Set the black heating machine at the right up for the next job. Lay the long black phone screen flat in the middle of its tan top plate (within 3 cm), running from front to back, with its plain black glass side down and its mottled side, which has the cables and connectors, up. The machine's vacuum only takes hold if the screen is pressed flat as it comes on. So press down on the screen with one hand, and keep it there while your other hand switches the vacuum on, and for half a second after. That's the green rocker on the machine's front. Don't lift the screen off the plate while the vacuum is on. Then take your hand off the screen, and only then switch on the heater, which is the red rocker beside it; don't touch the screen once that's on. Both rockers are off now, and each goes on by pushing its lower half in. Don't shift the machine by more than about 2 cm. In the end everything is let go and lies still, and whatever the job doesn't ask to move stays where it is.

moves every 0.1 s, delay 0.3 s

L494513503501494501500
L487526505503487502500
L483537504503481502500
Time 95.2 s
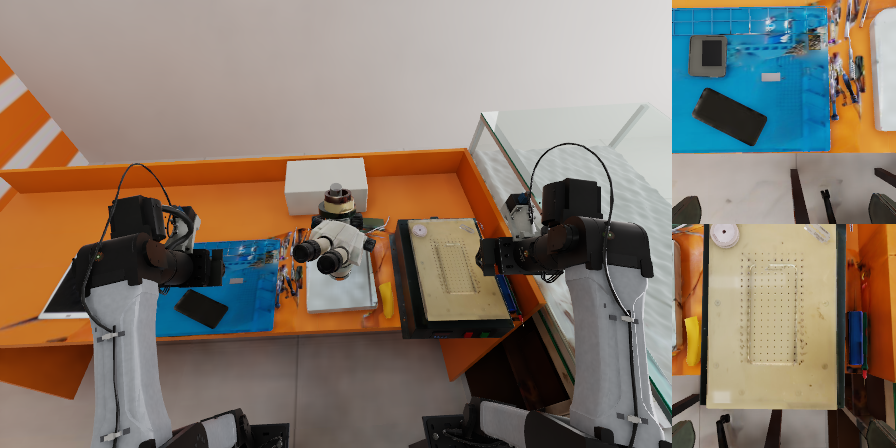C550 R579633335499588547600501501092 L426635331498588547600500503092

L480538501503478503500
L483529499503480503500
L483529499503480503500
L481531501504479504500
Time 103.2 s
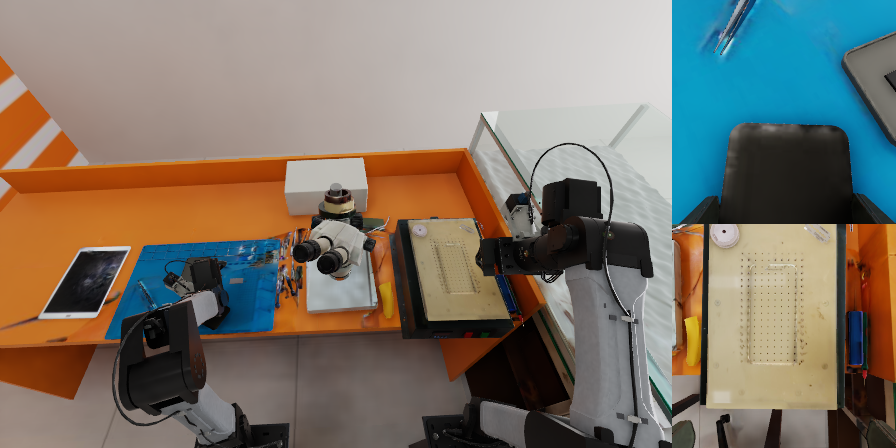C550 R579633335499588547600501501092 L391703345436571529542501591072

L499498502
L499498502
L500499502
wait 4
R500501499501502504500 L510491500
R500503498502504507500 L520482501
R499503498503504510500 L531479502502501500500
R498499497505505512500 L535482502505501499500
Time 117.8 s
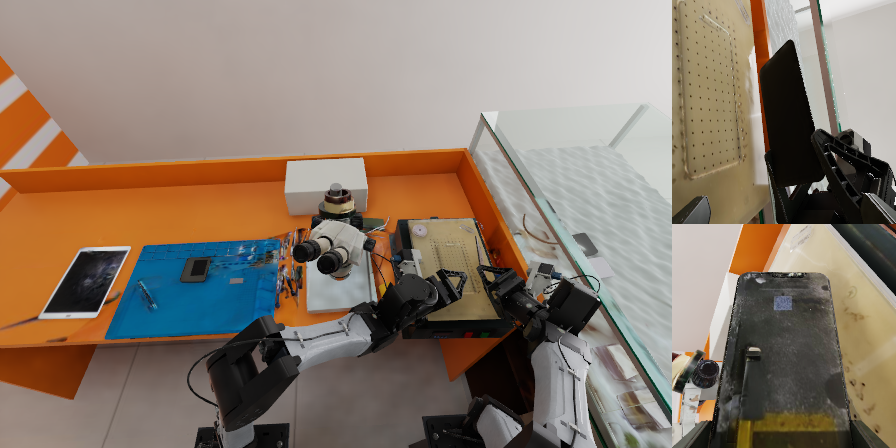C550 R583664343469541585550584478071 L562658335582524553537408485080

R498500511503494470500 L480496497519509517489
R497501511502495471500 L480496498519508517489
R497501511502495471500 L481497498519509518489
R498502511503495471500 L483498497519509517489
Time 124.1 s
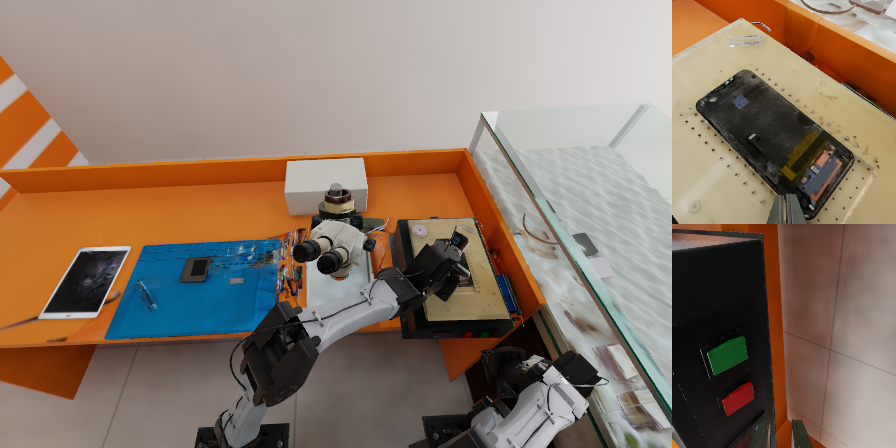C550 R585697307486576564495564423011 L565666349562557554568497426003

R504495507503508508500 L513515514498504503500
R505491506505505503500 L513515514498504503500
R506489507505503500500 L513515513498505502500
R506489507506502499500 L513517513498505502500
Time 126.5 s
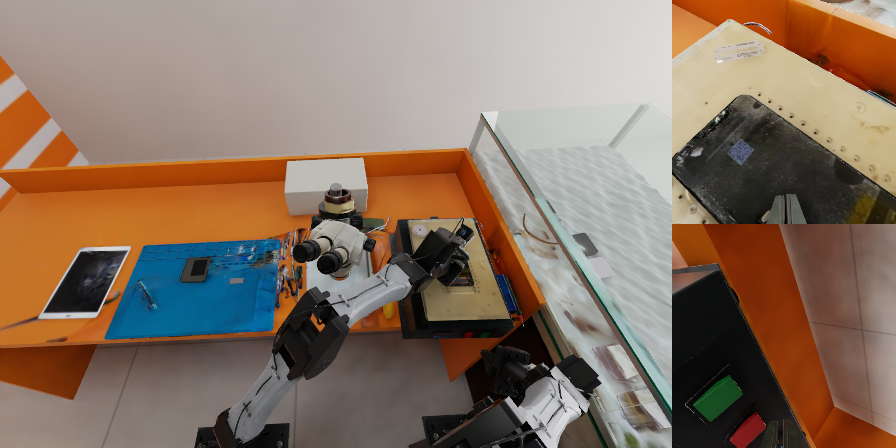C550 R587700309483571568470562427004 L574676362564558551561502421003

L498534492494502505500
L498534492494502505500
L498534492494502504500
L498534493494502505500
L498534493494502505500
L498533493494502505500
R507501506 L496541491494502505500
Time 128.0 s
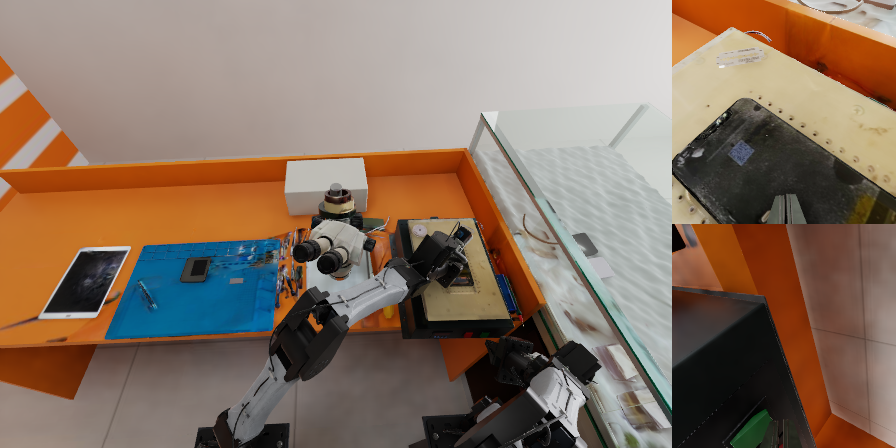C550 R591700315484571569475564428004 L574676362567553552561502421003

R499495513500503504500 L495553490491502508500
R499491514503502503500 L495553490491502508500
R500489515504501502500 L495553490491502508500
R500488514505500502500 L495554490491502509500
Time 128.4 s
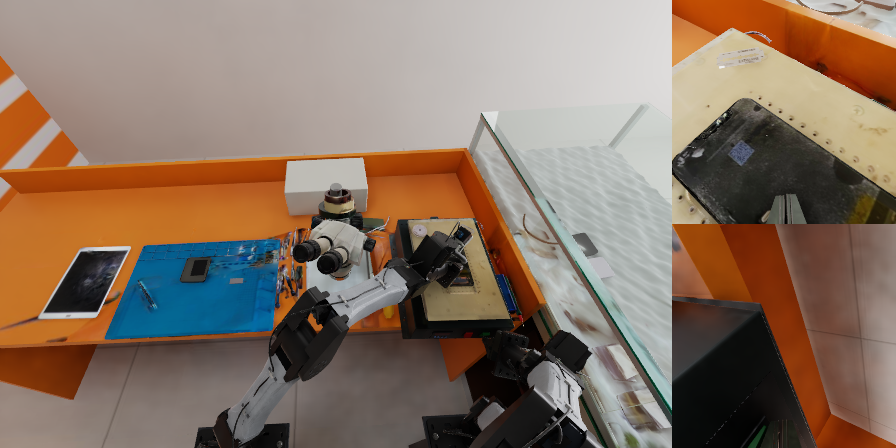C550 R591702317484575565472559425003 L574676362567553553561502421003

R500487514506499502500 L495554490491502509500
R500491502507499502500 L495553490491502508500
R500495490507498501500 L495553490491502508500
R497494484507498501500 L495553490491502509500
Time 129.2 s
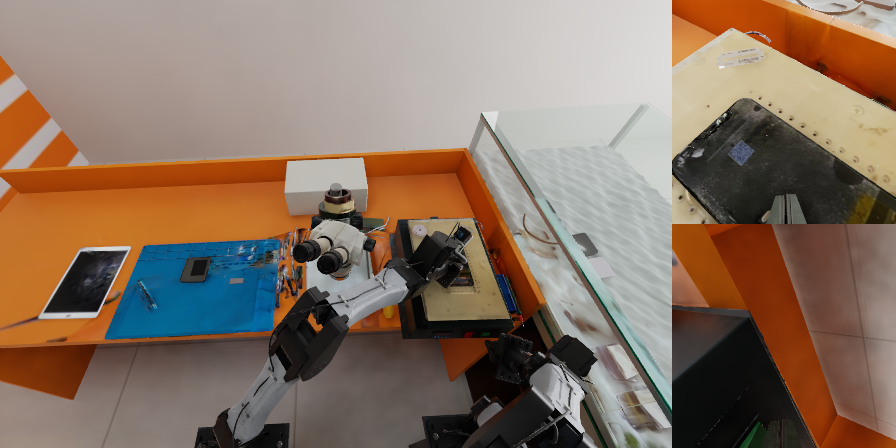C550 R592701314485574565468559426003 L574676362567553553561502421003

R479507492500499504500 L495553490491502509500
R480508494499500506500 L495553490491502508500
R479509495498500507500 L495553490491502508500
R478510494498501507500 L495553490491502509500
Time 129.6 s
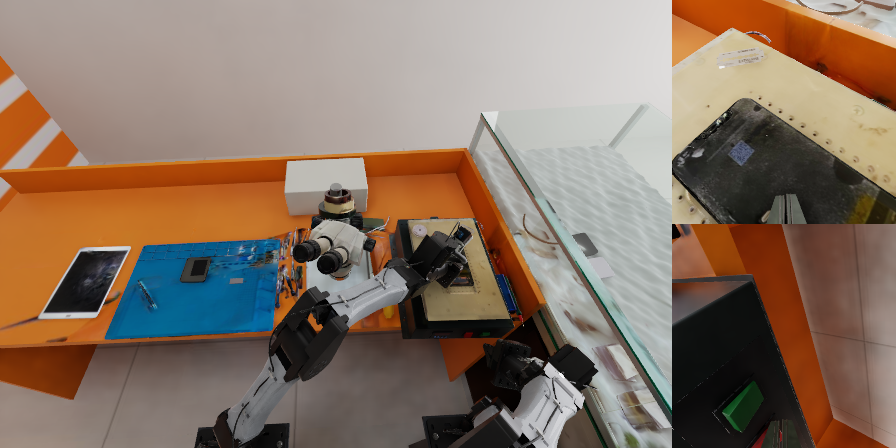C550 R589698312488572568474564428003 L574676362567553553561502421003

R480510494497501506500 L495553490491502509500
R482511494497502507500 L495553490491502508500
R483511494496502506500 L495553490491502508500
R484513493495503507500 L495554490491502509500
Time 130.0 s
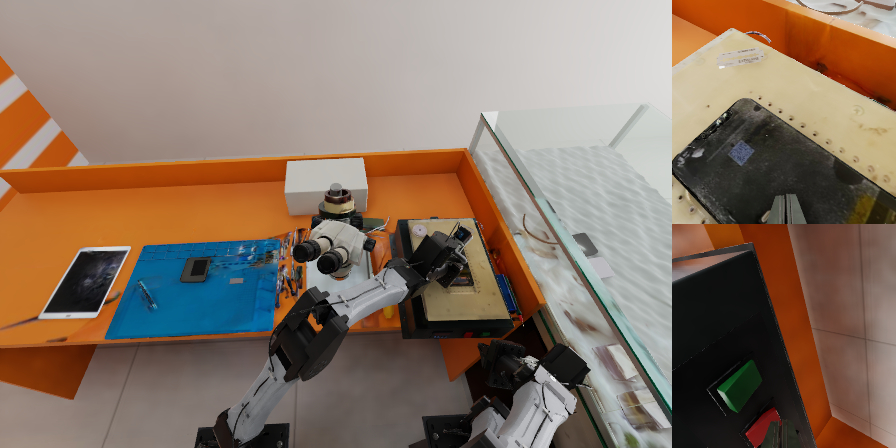C550 R585697312487571570475566429003 L574676362567553553561502421003

R488513493495503506500 L495553490491502509500
R491514492495503506500 L495553490491502508500
R492514492495502505500 L495553490491502508500
R492513492496502505500 L495553490491502508500
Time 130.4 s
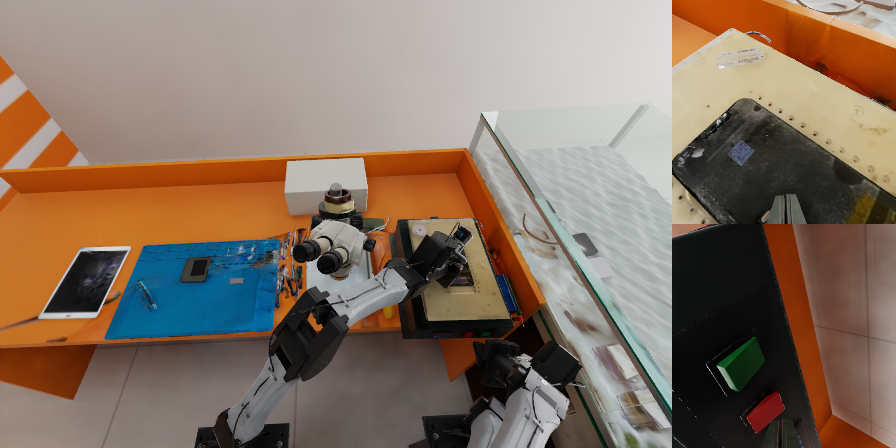C550 R582696313486570570476567429003 L574676362567553553561502421003

R492513493496502505500 L495553490491502509500
R493513493496501505500 L495554490491502509500
R494510495497501504500 L495553490491502508500
R497506497498501502500 L495553490491502508500
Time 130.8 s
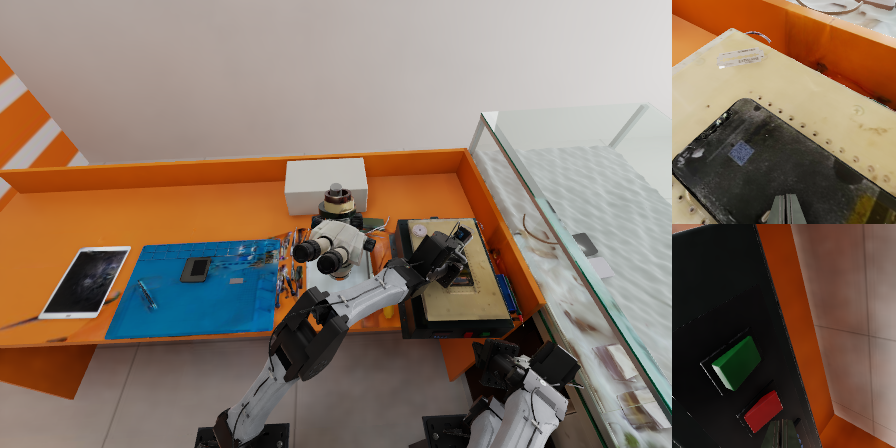C550 R581697313486570570474566429003 L574676362567553553561502421003

R498504498 L495553490491502509500
L495554490491502509500
L495553490491502508500
L495553490491502508500
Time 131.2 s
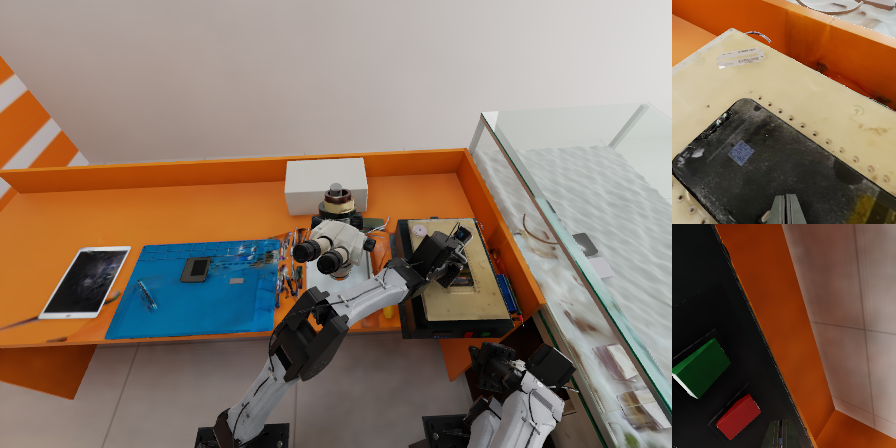C550 R580700311484571568470563428003 L574676362567553553561502421003

L498539493491502508500
R500500501 L500525497491502509500
R500500502 L502520499492502508500
R501500503 L508507505495502504500
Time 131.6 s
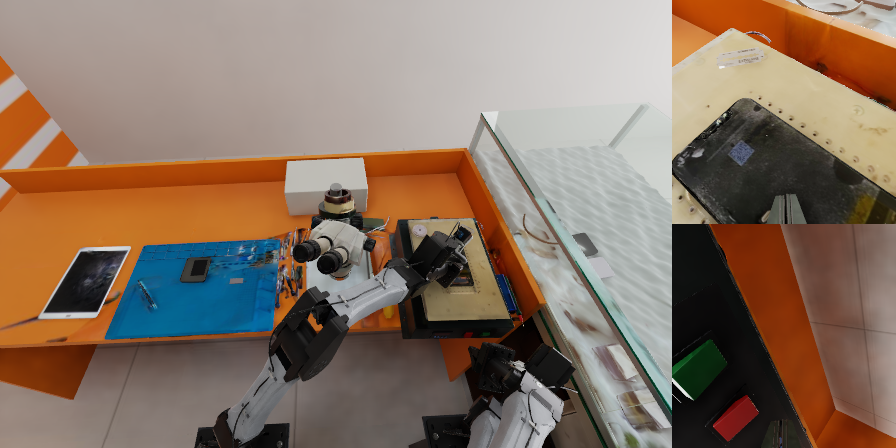C550 R580700311485572568470562428003 L573676362567553552561502421003

R502500504 L511494508496501502500
R503500504 L511489509
R502501505 L509475506
R502501506 L505466501501501497500
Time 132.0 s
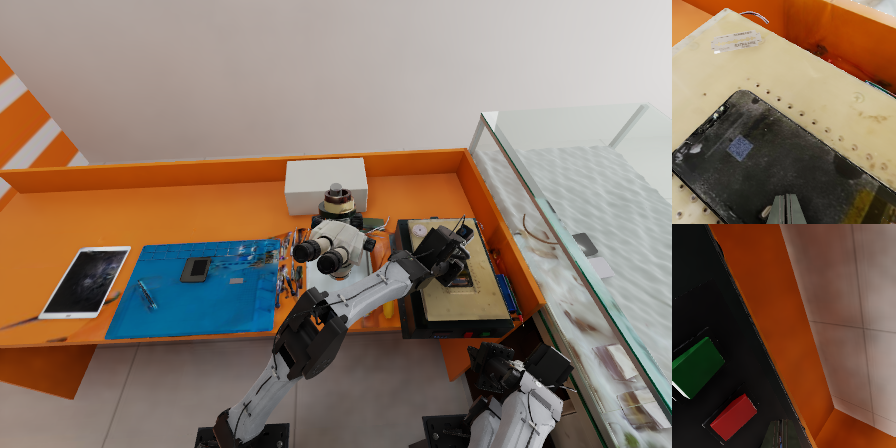C550 R579700311484572568470562427003 L572676361562563548560501420003

R502501505 L504469500501501497500
R503501504 L497471494501501497516
R503501506 L489470488501501497516
R503501510 L479468479500501497540
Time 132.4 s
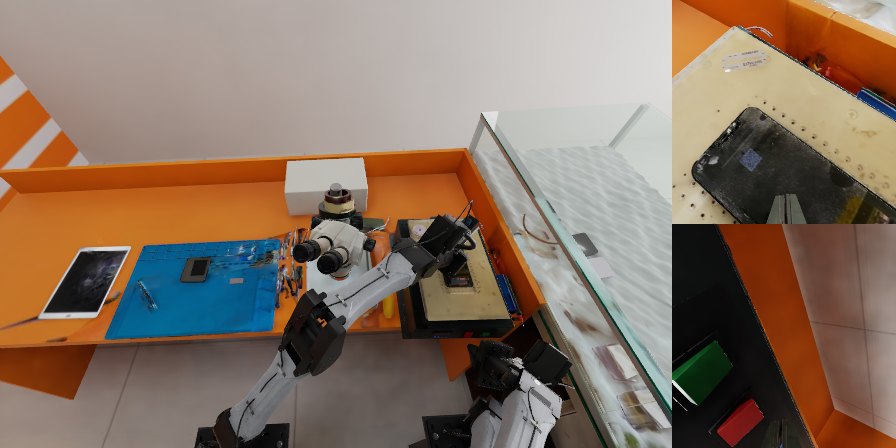C550 R580700313484572568471562427003 L573669362560564547561501420003

R502501513 L474457476502501495540
R501501509 L482457482504501494529
R501500510 L482465482503501494538
R503499513 L479478480502501496532
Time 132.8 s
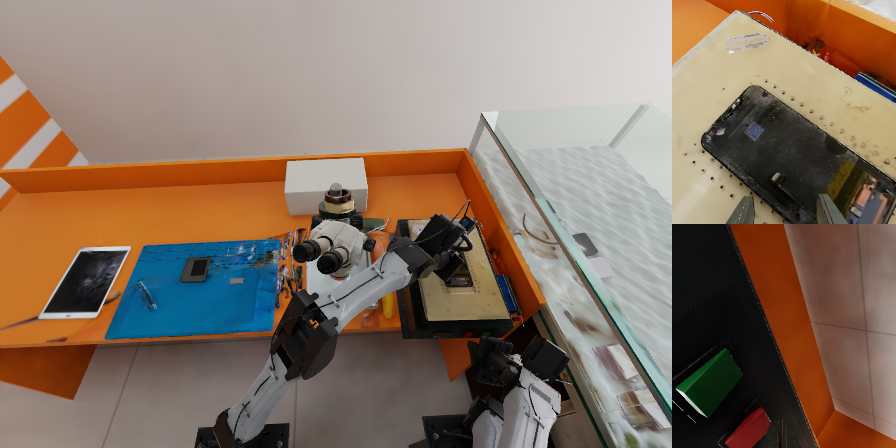C550 R580700315484571568472563428003 L567667358558567545561501420044

R503497514 L485487484501501497514
R503493514 L494485492501501496500
R504489514503501500500 L501485498502501496500
R504487515504500499500 L502488499501501496500
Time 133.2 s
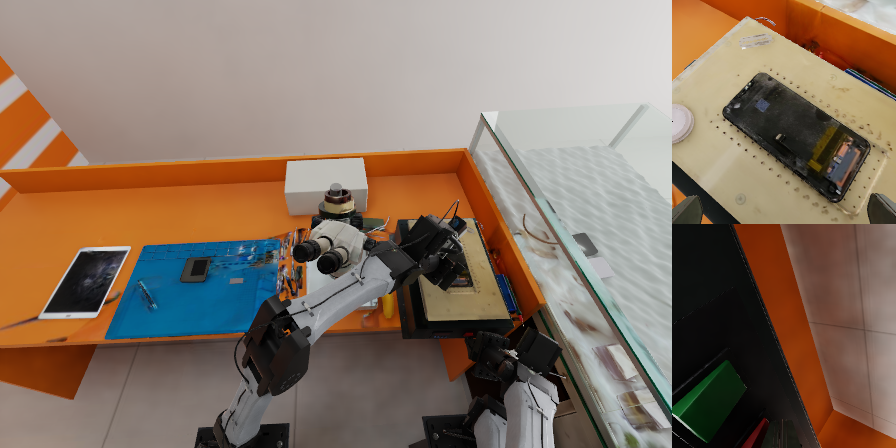C550 R579702317483573566471560426003 L559659352560566546561501420091

R505485515505500499500 L502488499501501496500
R506484514506500498500 L502487499502501496500
R507488502506500498500 L502488499501501497500
R507493491506500497500 L501490499
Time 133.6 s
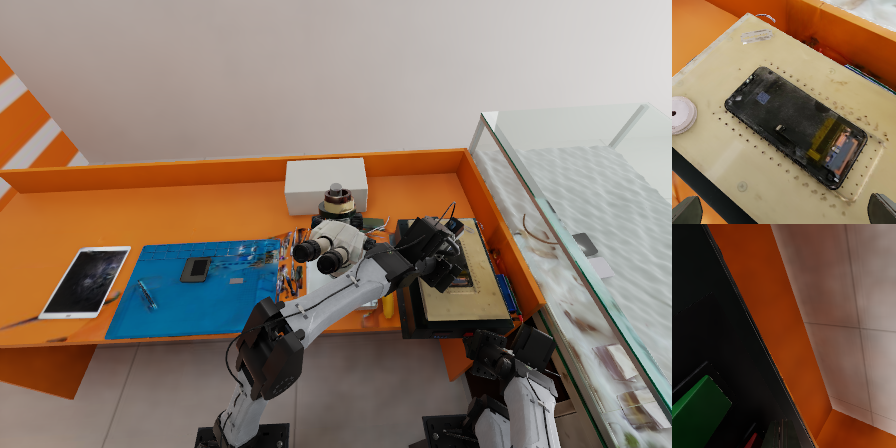C550 R579703318483575564469557424003 L558659351560565546560501420091

R506491484506499498500 L502494499
R502490481505497498500 L501496500
R500478487506495497500 L501496501
R500465494507494496500 L501496501
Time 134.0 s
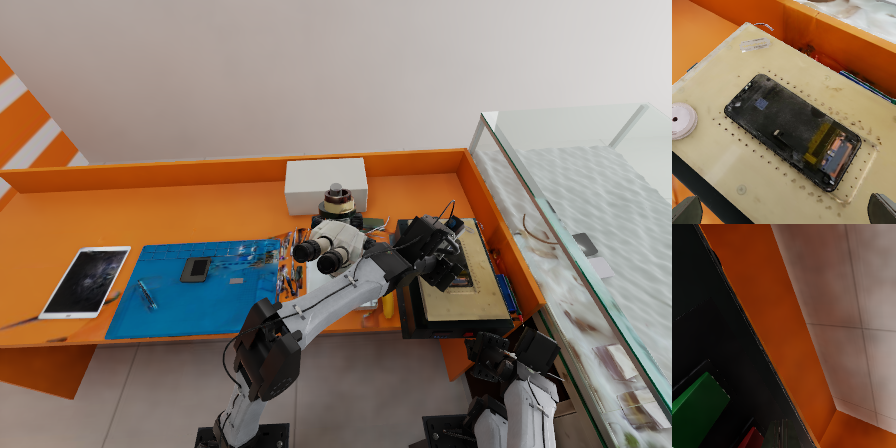C550 R580703315484575565466558426003 L558657351562563546560500420091

R502450503509494494515 L501496501
R504445507509495493515 L501496501
R503449507508497493508 L501497501
R504464506507498495500
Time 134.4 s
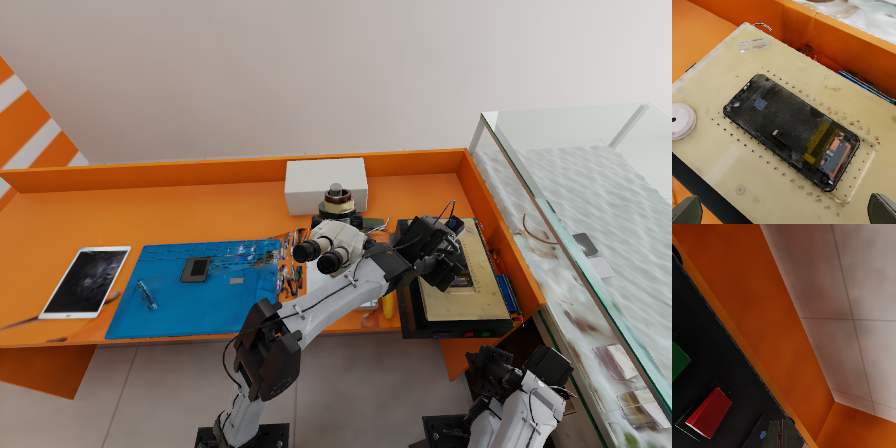C550 R577699308481576563464554424007 L558657351562563546560500420091

R503469506506499496540
R501472505505498497540
R501470506505499496540
R501472506505499497536
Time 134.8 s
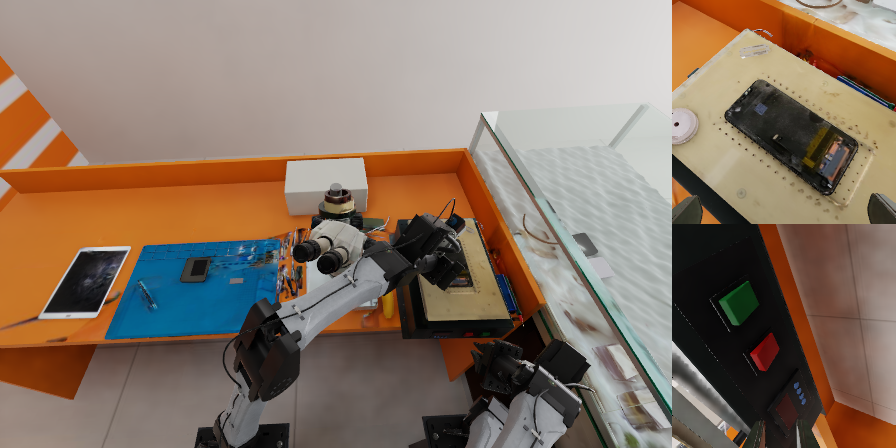C550 R577688308483574565468558425028 L558655351563562547560500420091

R501475505504500498523
R502478504503500498507
R502479504503500498500
R502479504503500497500
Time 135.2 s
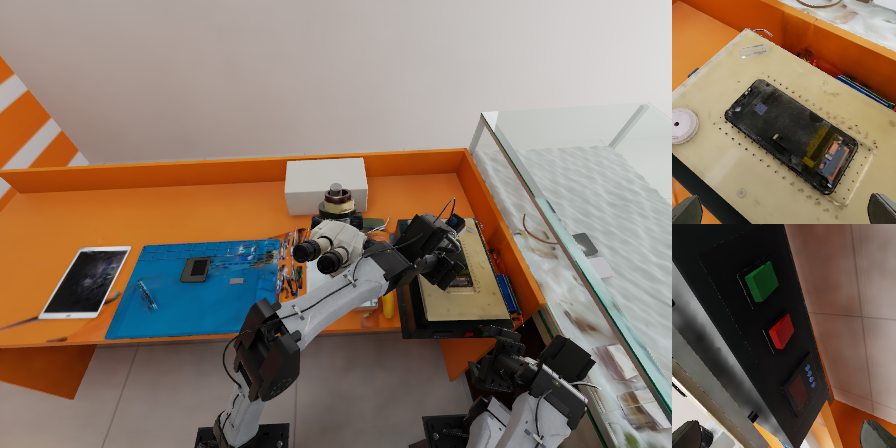C550 R576683308483573566469560426088 L558655351563563546560500420091

R502479504503500497500
R502482504503500497500
R503485503503501498500
R503487503503501498500
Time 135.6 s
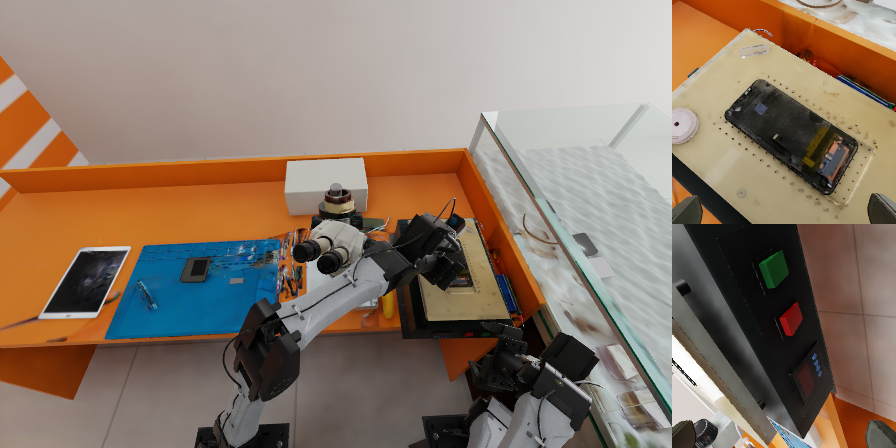C550 R576679308482573566469560426092 L558655351563563546560500420091

R504487503503500497500
R504487504503500497500
R504487504503500497500
R503491503502500498500
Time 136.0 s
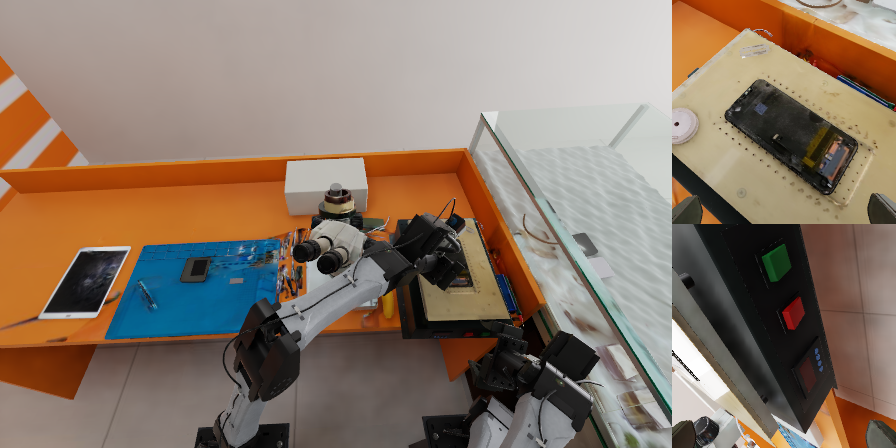C550 R575679308482573566469559426092 L558655351563563546560500420091

R502495502
R501498501
hold
hold
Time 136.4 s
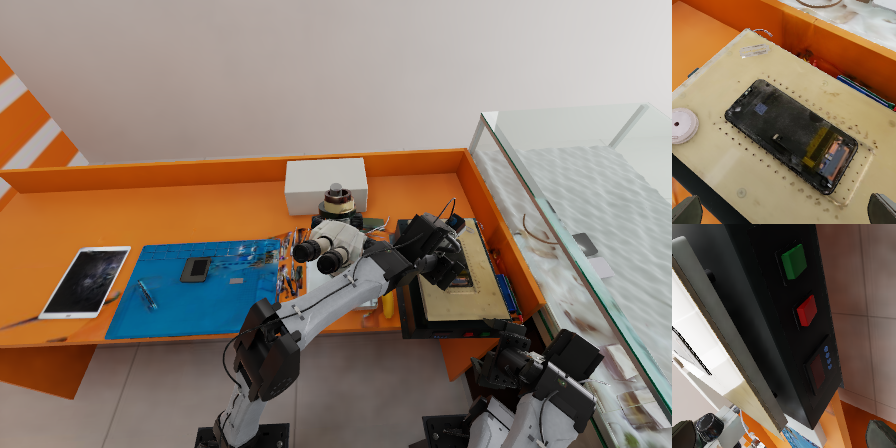C550 R576676309484572567470562427092 L558655351563563546560500420091

hold
hold
hold
hold
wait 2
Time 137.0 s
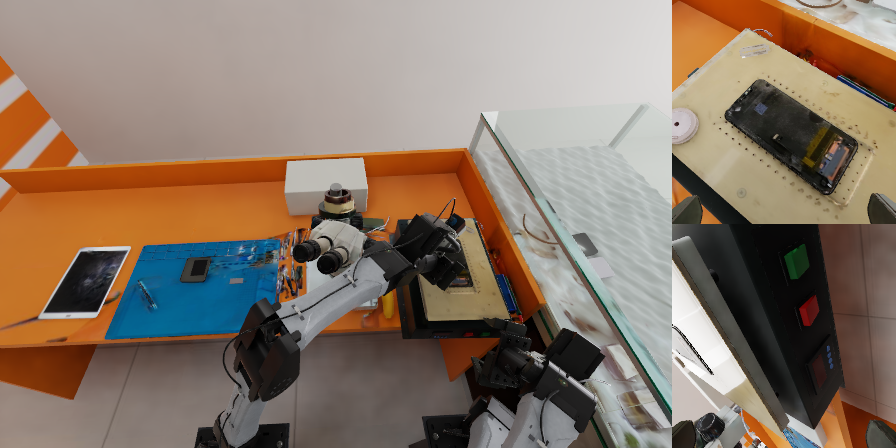C550 R576675309484572567470562427092 L558655351563563546560500420091

hold
hold
hold
hold
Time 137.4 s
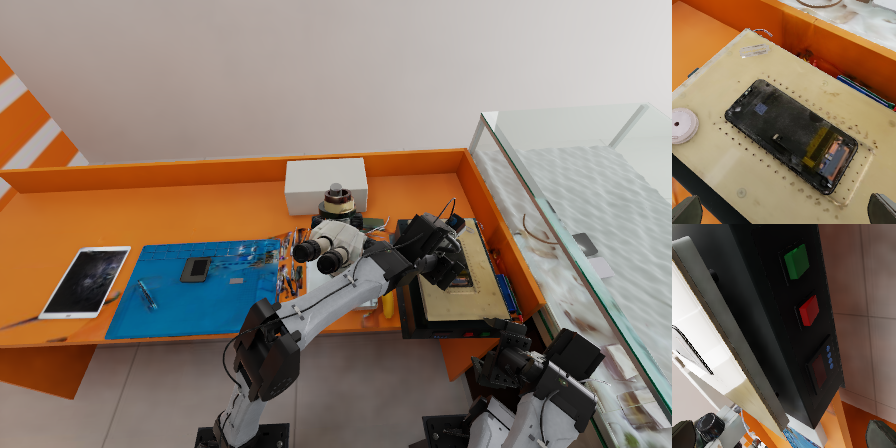C550 R576675309484572567470562427092 L558655351563563546560500420091

hold
hold
hold
hold
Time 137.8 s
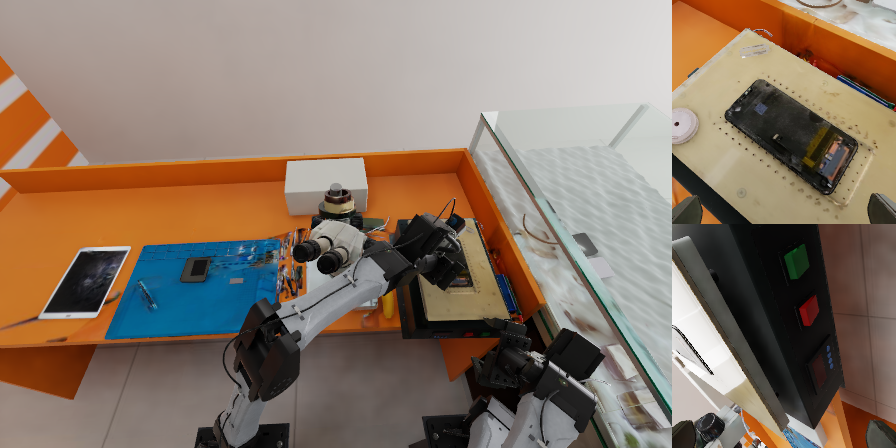C550 R576675309484572567470562427092 L558655351563563546560500420091

done
